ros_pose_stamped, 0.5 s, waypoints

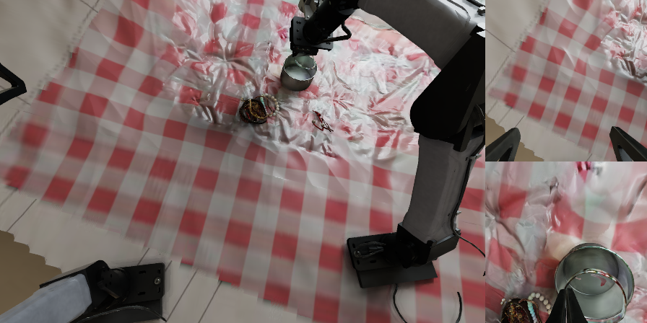R 518 -161 99, 32 15 -93, -4 -98 -17, 3. L 275 356 315, 49 -1 -87, 2 -100 2, 92. Camera 64 58 554, 33 -8 -94, -11 -99 4
right_pose: {position: {x: 0.5179, y: -0.1611, z: 0.0989}, orientation: {x: -0.983, y: 0.032, z: -0.162, w: 0.082}}
right_gripper: {position: 0.0027}
left_pose: {position: {x: 0.2750, y: 0.3555, z: 0.3147}, orientation: {x: 0.968, y: 0.009, z: 0.252, w: 0.005}}
left_gripper: {position: 0.0920}

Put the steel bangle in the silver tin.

right_pose: {position: {x: 0.5210, y: -0.1663, z: 0.0466}, orientation: {x: -0.989, y: 0.031, z: -0.127, w: 0.069}}
right_gripper: {position: 0.0000}
left_pose: {position: {x: 0.2750, y: 0.3554, z: 0.3148}, orientation: {x: 0.968, y: 0.009, z: 0.252, w: 0.006}}
